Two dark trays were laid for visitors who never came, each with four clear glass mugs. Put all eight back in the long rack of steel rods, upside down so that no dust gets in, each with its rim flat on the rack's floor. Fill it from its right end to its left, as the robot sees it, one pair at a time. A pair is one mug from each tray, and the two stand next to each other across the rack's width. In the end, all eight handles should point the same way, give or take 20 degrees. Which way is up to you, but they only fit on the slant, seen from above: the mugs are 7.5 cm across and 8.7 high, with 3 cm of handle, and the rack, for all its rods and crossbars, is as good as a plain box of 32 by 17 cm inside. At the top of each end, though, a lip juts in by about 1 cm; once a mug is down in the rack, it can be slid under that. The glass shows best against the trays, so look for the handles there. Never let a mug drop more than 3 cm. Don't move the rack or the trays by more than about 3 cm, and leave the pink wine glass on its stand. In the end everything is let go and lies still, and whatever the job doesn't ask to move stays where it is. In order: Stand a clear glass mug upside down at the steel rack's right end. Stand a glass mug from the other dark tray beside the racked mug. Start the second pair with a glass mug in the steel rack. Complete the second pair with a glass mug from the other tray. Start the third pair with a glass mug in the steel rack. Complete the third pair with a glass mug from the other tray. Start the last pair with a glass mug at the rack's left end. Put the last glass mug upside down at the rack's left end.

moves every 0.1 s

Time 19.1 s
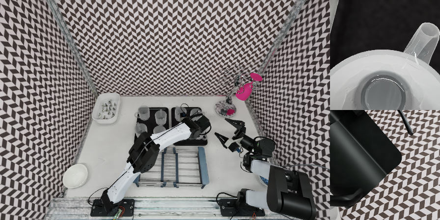C551 R562654353418490556532410531092 L524699369491585552597496523091

L498506511
L498506510
L498507509
L497507508499501501500
L498505507
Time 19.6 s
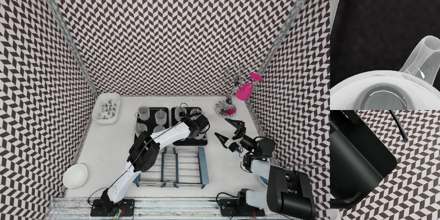C551 R562654353418490556532410531092 L524701371491585552597497523091

L499503506
L499501504
L498500503
L498500503
L498500503
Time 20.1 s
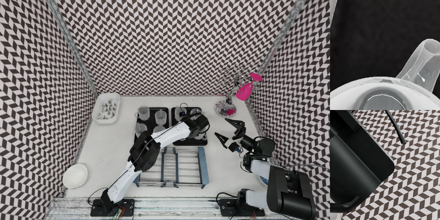C551 R562654353418490556532410531092 L524702372491585551597497523091

L498500503
hold
hold
hold
hold
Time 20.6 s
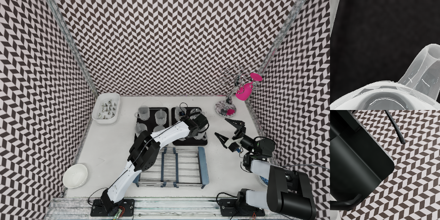C551 R562654353418490556532410531092 L523702373491586551598497522091

hold
hold
hold
L500499499500500500460
L500499499500500500460
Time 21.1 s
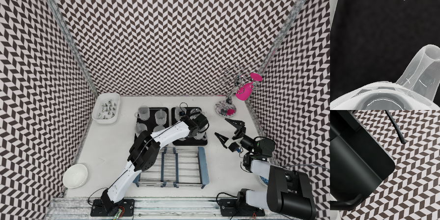C551 R562654353418490556532410531092 L524702373491585551598497522073

L500499499500500500460
L500500499500500500460
L500500499500500500460
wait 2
L498499499
L497499498499500501490
R501500501 L496490496498500502490
L495481494497500502490
R493500501500499501500 L496467493496500500490
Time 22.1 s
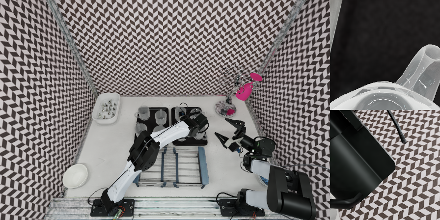C551 R562654353418490556532410531092 L522701371490587548598500522073

R486500501500497501500 L500454496497500496490
R487501501499497501500 L501458498498500495490
R477501501499494500500 L501461498497500491490
R468502501499491500500 L499465497494500489490
R459502500499488500500 L500460498493500485490
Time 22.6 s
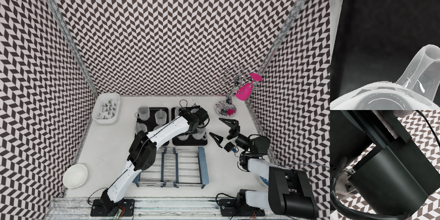C551 R552652351413489548529410532092 L523693370495591541598495521073

R461505501498489500500 L502453500495500482490
R464507501498490500500 L504452500497500481490
R466506501498491499500 L504451499497501482490
R466506501498490499500 L505451499497501481490
R467505500498490499500 L504450499496501477490
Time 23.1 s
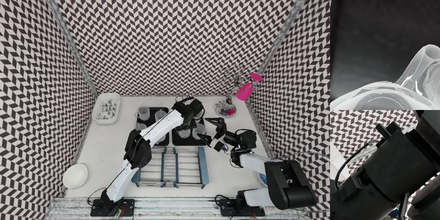C551 R537651350406488532524410536092 L523685370511594531595481524073

R467508500498490499500 L501450498494501474490
R477509501498494499500 L498450496492501471490
R487508502498497499500 L499453494491501470490
R494507503 L500458492490502469490
R495506503 L502460491490503469490
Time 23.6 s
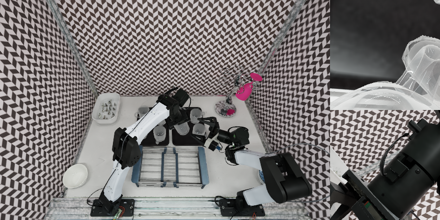C551 R530652349404488526521410538092 L518676369535592518587461532073

R495507503 L504459491490503468490
R495507504 L504457491490503467490
R495507504 L504455491491503466490
R495507503 L503453490491503466490
R495508503 L503451490491502466490
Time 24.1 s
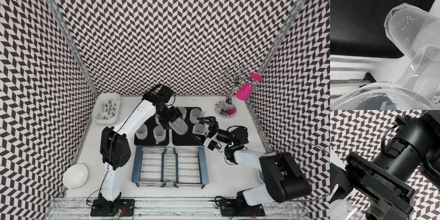C551 R529652350404488526521410537092 L513672367560580503572445542073

R495508503 L503450490491503465490
R495508503 L503450490490503465490
R495507503 L502450489490504465490
R495507503 L500451489491503466490
R495508504 L498452488491503467490
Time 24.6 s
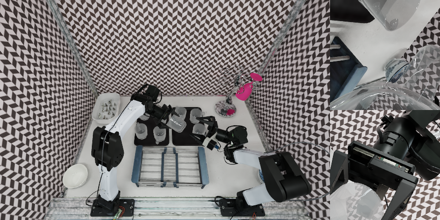C551 R529652350404488526521410537092 L510667366580559494552435555073

R495508504 L498454488492503470490
R495508504 L498455490494503472490
R493507504 L501459491497503477490
R492507505498501499500 L502463491499503482490
R488508509 L504464491502504485490
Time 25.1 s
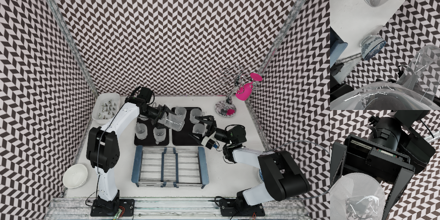C551 R527651351404488526521410537092 L508664365589544491539433563073

R484508512497501499500 L504466492503504487490
R479508515497501499500 L503468492503504488490
R478508515497501499500 L502469492503503489490
R483508512 L502470492503503489490
R486509511 L502472493503503490490
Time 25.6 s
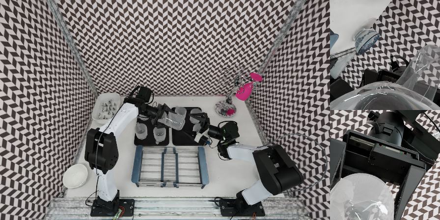C551 R520651355404488526522410538092 L508659364592539492536430562073

R487509509 L503479495502503492490
R487509508 L502490497500503495490
R488509507498499498500 L502498499
R490509506
R489509505
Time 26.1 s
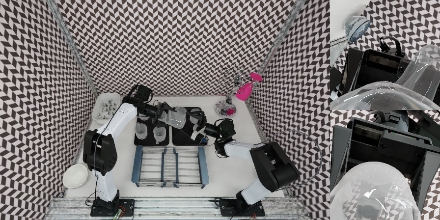C551 R517651358404488527522410538092 L508655363594534490533427560073

R488509504 L500502502
R489509503 L500502502
R492510503 L500502502
R495510503 L500503502
R496510502 L500505501
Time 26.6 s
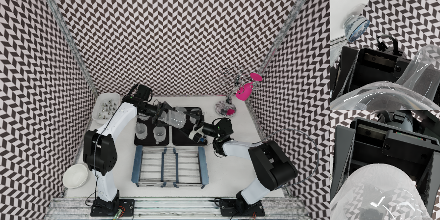C551 R515651359404488526522410538092 L509654363594534490533427560073

R496509501 L500505501
R496509501 L500504501
R496507501 L500503501
R498504501
hold
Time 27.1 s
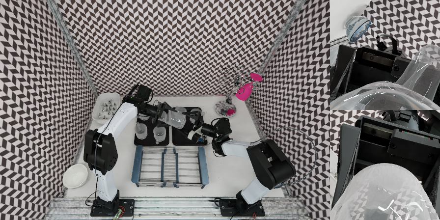C551 R514653359404490526520411540092 L509655363593534489533428560073

hold
hold
R500500500500499500460
R500500499501499500460
R500500499500499500460
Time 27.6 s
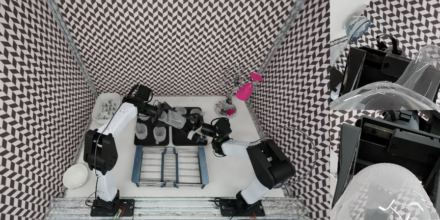C551 R514653359404490526520410540067 L509655363594534489533428561073

R500500499500500500460
R500500499500500500460
R500500499500500500460
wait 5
R500499499501500501490
L500502499499500501519
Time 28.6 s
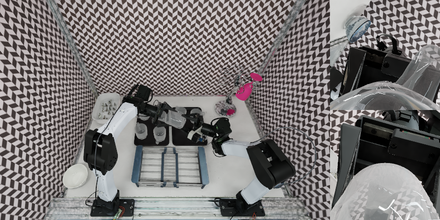C551 R514653359404490526520410540067 L509655363594534489533428561074

L499502499499500501519
R503500496501499500490 L495502498498500502517
R506499494 L490503498496501502500
R512502491498499498490 L478504504496500503500
R517504489496499496490 L468507511496500503500
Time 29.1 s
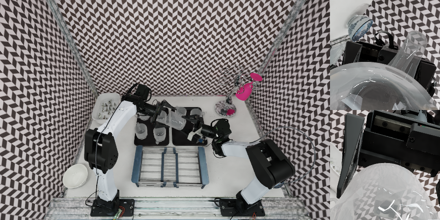C551 R515656359404492527519412543067 L506655364593535488534429561091

R517503484495498492490 L464510513501501507500
R513502482495497488490 L464511511505504510500
R508497484496497488490 L477515499506506512500
R506497488497499489490 L485520492505507515500
R505498492497499489490 L491522487504506516500
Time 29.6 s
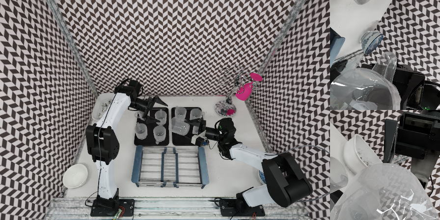C551 R518660353404508525506415552067 L495655370590543491541425552091

R504496494498499490490 L492520491506506516500
R505493492497499487490 L493521492509507518500
R506492489496500484490 L492522492512508521500
R507494486494500481490 L491523491514509523500
R507499483492499478490 L490522491515509525500
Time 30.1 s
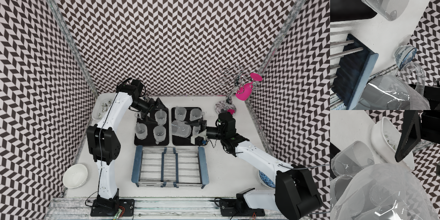C551 R520661350407529525491420559067 L494660369580560492558427536091

R506504481491498480490 L489517491514508522500
R506505481492498482490 L489511491512507519500
R506504482493498485490 L488506492512506517500
R505498483495498487490 L489504491511505516500
R505495482494498486490 L489505490513506518500
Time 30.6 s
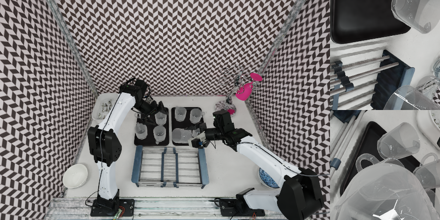C551 R522667345417553519473433569067 L492664369567574496573435521091

R505495480492498483490 L488508489515507521500
R506498478490497480490 L487511490517508523500
R507503477487497478490 L485512491519509524500
R508509477486498477490 L484512493519509525500
R509510476485499476490 L483512495520508525500
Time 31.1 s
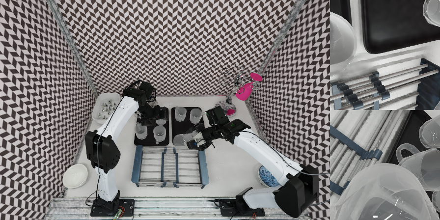C551 R523669339435575509455452576067 L491667365550587505587450500091

R510509476486499477490 L483510497521508525500
R510507477486499477490 L483510497521507525500
R510507477486499477490 L483508498521507525500
R510507477485500478490 L483507498520507523500
R509504481488501484490 L484505500516504519500
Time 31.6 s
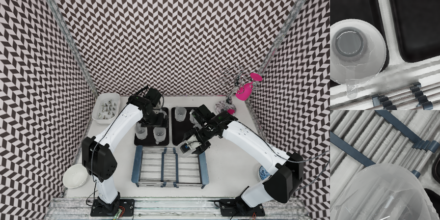C551 R524674332460591495442478579067 L489670362530593520594474480091

R509503483489501487490 L485504500514503516500
R506502485491501489490 L486503500512503515500
R503501486491501490490 L487503497511503514500
R501500486492501491490 L488502496510503513500
R501500488492501493490 L489502495509502511500
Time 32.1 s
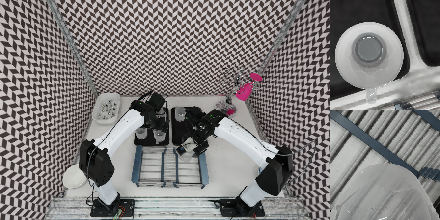C551 R525677329473596489440492580067 L488672361520594528595488473091

R501500488493500493490 L490501495508502510500
R501499489493500495490 L491501496506502509500
R501497490494501496490 L491500497505501508500
R502495492495501498490 L490500498504500506500
R503493492496501499490 L490500498503499506500
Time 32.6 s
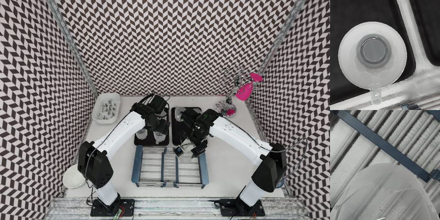C551 R524679328478597486440498580067 L488672361517593531595492470091

R502493492496501500490 L490500497503499505500
R502494492496501500490 L490499498503499505500
R502493492496501500490 L492499498502499504500
R502494493496500500490 L495499499502499503500
R500496494497500501490 L497501499
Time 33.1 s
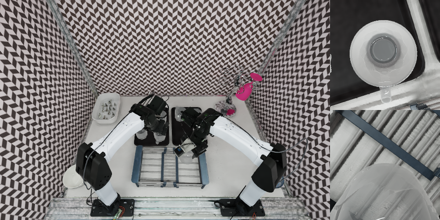C551 R525678327479597485441500580067 L486672360514593534595497470091

R499498495 L498502498
R499499497
R499500498
hold
hold
